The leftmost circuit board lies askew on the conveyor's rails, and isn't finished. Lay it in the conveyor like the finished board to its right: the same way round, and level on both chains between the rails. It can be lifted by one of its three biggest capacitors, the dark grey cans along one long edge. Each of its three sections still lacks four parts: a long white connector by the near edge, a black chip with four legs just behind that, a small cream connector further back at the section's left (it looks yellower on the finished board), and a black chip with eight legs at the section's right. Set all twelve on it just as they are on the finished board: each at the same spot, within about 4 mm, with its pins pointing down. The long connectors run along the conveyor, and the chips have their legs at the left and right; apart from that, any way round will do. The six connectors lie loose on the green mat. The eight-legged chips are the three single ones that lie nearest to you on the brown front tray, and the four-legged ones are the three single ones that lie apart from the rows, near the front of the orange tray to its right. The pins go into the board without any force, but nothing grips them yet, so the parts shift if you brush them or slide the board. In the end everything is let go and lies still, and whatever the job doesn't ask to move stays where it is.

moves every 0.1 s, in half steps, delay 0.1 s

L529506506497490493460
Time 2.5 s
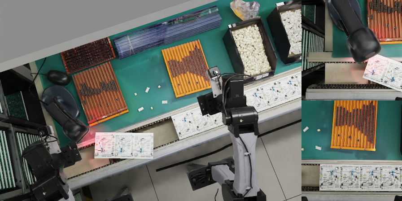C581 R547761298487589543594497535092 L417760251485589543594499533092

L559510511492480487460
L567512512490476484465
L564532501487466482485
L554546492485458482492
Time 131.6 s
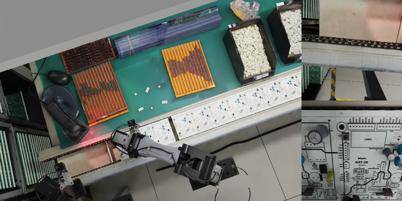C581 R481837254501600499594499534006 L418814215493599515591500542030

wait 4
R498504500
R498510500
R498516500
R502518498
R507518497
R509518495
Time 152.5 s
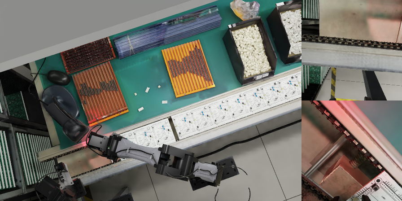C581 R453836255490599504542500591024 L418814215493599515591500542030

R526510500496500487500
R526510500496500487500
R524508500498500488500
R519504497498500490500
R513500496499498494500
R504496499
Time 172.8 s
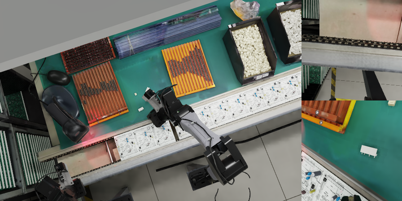C581 R490824286441580501558542570007 L418814215493599515591500542030

R446476429568446534500
R436464438563462540500
R433456460560474543500
R434456468558480543500
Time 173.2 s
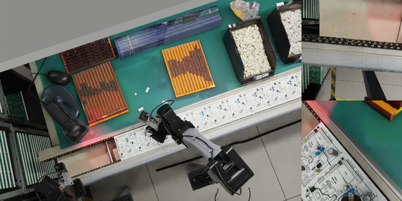C581 R487828271434575502531525592007 L418814215493599515591500542030

R437464477554486542500
R440470483551490540500
R447464500541494536500
R452472509530498531500
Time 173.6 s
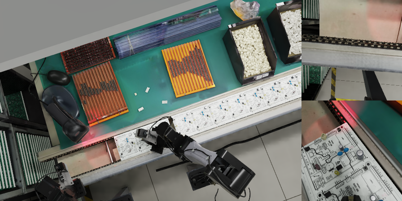C581 R483831262426567509520509598007 L418814215493599515591500542030

R458478514524500528500
R461486504519498523500
R465488501517498521500
R467478503515498520500
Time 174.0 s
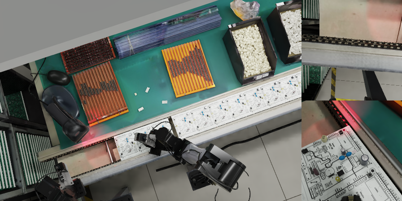C581 R480834261423562513519503598007 L418814215493599515591500542030

R471476508513500520500
R474480510512500518500
R476486509510498516500
R477484505508498515500
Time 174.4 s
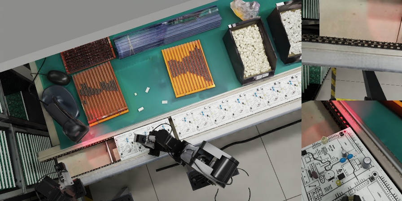C581 R479835261421560515519501598007 L418814215493599515591500542030

R479482505508498515500
R479482505508498515500
R479482503506496513500
R479480503506496513500
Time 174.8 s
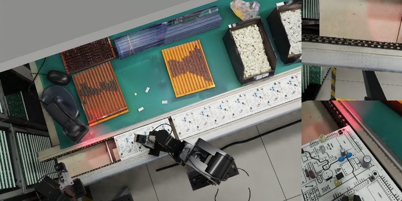C581 R479837261421559516520500598007 L418814215493599515591500542030

R481480503506496511500
R481480503506498511500
R481480503504498511500
R481480503504498511500
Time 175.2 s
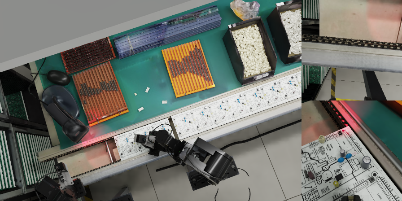C581 R479837261420558516520500598007 L418814215493599515591500542030

R484482502505498509500
R486484502505498507500
R490488502503498507500
R493492503
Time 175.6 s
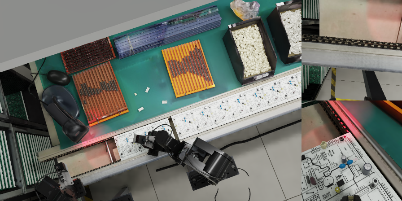C581 R477835261418555516519498598007 L418814215493599515591500542030

R495496503
R498496502
hold
hold
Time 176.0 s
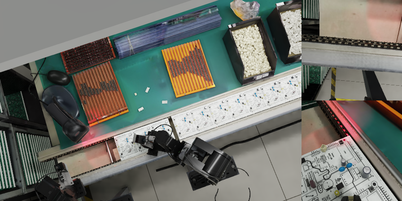C581 R477834261418554517519498598007 L418814215493599515591500542030

R498504500
R498510500
R498516500
R498514500
R496504501
hold
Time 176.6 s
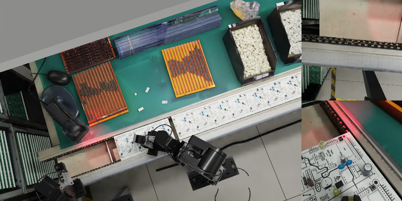C581 R477837262418554517519498598007 L418814215493599515591500542030

hold
hold
hold
R500502498498500498514
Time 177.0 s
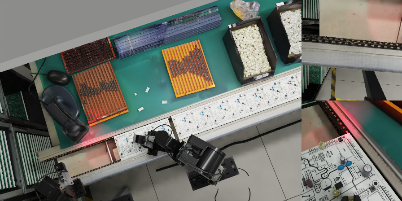C581 R477837262417554517519498598007 L418814215493599515591500542030

R500502498498500498512
R502502498498500498508
hold
R502502498
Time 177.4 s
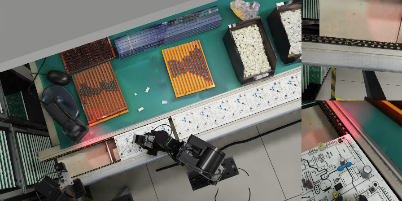C581 R476837262417554517519498598019 L418814215493599515591500542030

hold
R500472500
R498442502
R496448501499500494500
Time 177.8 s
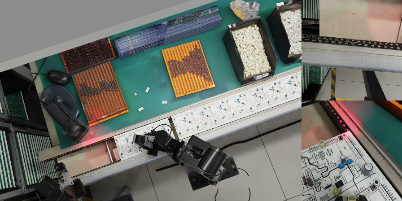C581 R477836261418555516519499598019 L418814215493599515591500542030

R496476501496500483500
R507518495491500466500
R516536490490500458500
R517528492493502454500
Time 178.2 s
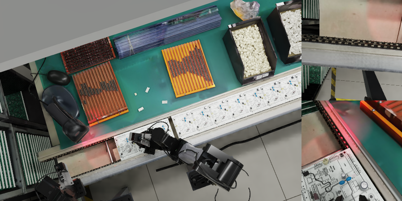C581 R474829262420558514518500598019 L418814215493599515591500542030

R516520498495502453500
R516520498497500451500
R523522497496500447500
R527524496496498443500
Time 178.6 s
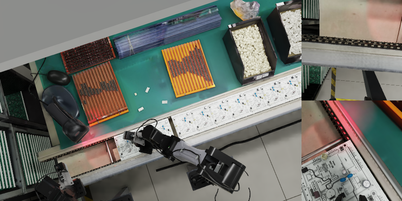C581 R473830262432573511518502598019 L418814215493599515591500542030

R529528494495498439500
R533536493494498434500
R540544490492498430500
R544548488494498445500
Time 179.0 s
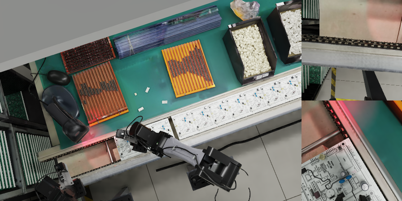C581 R470829263449586509519501598019 L418814215493599515591500542030

R546548491496498461500
R546548491498498473500
R533538495501498480500
R527536496502496484500
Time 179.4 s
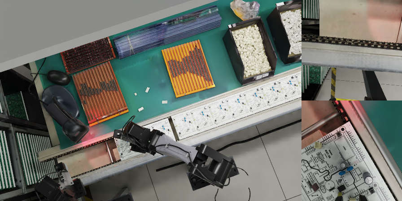C581 R473832262462592506519502598019 L418814215493599515591500542030

R527536496502496486500
R525534496502496486500
R525532498502496488500
R523530497502496488500
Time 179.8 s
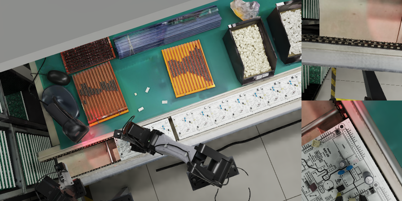C581 R473833262463593506519502598019 L418814215493599515591500542030

R523528497504496488500
R523528497504496488500
R523528497504496488500
R521524497501496490500
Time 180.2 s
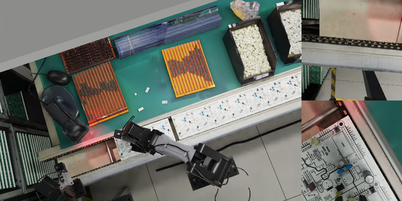C581 R474835262464593506518501598019 L418814215493599515591500542030

R512514498503498494500
R504506499
hold
hold
